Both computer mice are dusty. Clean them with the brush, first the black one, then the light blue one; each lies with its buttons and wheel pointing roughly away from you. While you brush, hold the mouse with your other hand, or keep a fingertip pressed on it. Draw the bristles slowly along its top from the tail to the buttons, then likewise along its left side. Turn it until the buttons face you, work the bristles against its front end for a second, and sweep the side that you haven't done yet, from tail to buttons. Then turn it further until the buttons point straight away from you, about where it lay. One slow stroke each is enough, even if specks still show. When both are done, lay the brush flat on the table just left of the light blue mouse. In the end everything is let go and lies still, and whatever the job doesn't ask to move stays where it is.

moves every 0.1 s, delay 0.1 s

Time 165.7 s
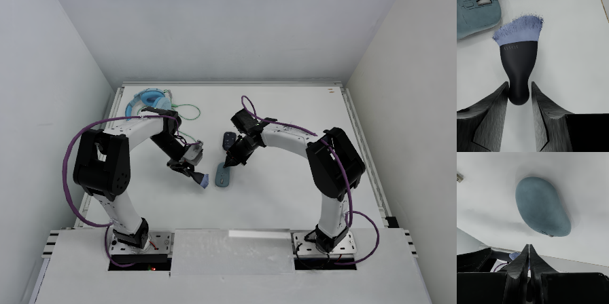C561 R499696347456590504573538443000 L469692335560570462454491412025

R500504499
R500504499
R500504499
R500504500
R500503500
R500503500
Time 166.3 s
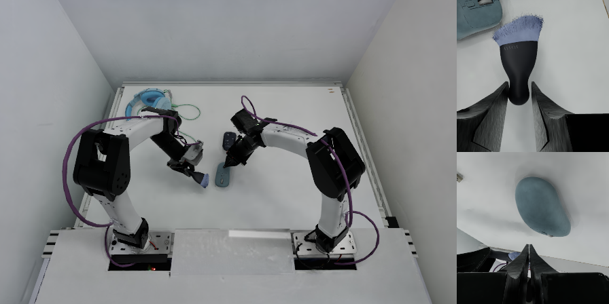C561 R499696347456590504573538443000 L470692336560570462454491412025

R500503500
R500503500
R500503500
R500503500
R500503500
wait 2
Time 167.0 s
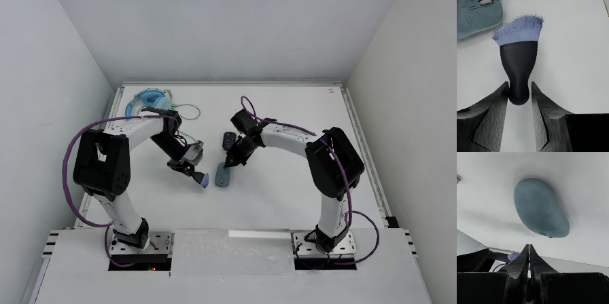C561 R499697347456590503573538443000 L470692336560570462454492412025

hold
hold
R499499499500494495540 L492495501
R498498498500488489540 L484490502
R497497496499482484540 L472484503500495500490
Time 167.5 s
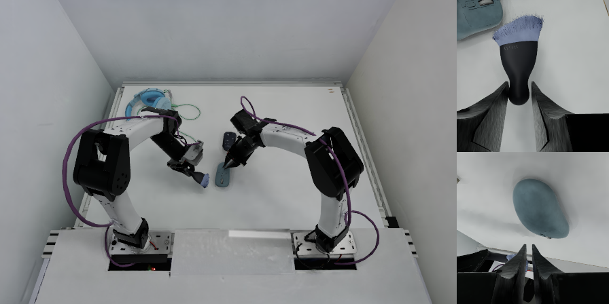C561 R498697347458591503575537445021 L470692336560570462454492412025

R498496493498479481540 L462478503500491500490
R505498487496478478540 L464480502501484501490
R511500484495478476534 L470484498501480501490
R515502483495478475512 L479492493499476502490
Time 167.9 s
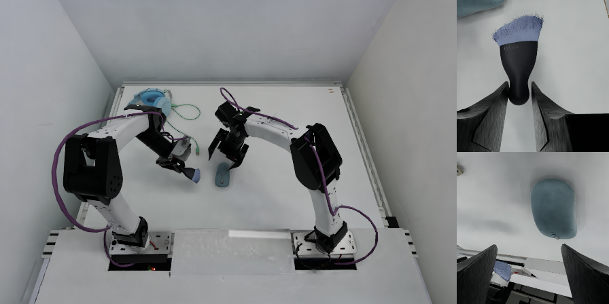C561 R493695349469595498588528461079 L461686337565570471464495407025

R516501483495478474505 L483499493498473501490
R517507484495481476500 L486502499499470500490
R518513485495483478500 L489503503500469499490
R521522485495489483500 L491502506500468498490
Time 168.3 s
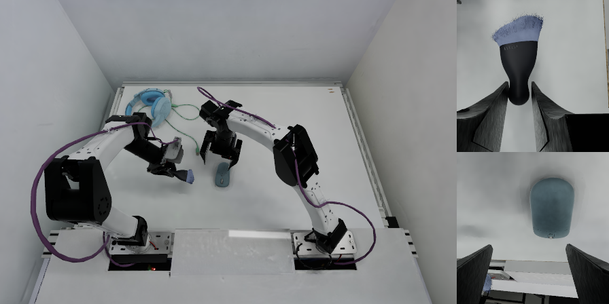C561 R491697347487599493597511480088 L455685333567573487486495401025

R520527489496494487500 L492501507501468498490
R517530493497497491500 L492501508501467497490
R514532495498499494500 L492500508501469497490
R510527496499499495500 L494500509500475497490
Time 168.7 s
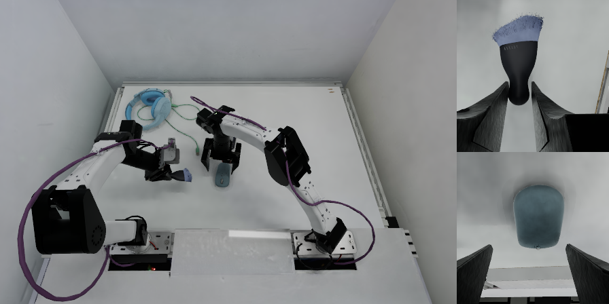C561 R494704344498599489599501487088 L452686331568573507514497401025

R508519498500500496500 L493500510500475498490
R505508500 L490502510500473499490
R505503500 L487504507501470499490
R506502498 L484503508502467500490
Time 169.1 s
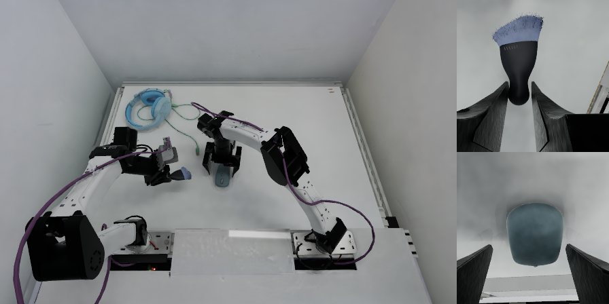C561 R495709344499599489599500488088 L451686330566572522535497406025

R507502497499500497500 L484502509502466501490
R507502497499500497500 L483502511502466501490
R507502497499500497500 L483502511502467501490
R506502497 L483502511501468501490
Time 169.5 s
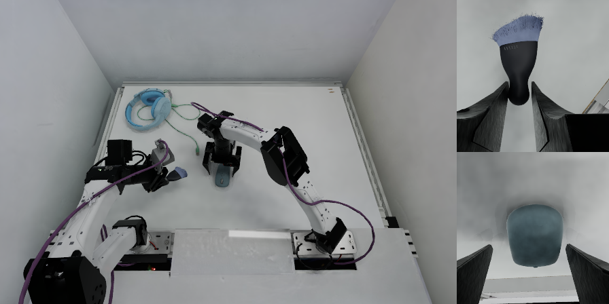C561 R495710344499599489599499488088 L448686328557571541560499420025

R505501497 L486502511501474500490
R503500498 L486501512502474501490
R502499498 L486500511502473501490
L487500511502476501490
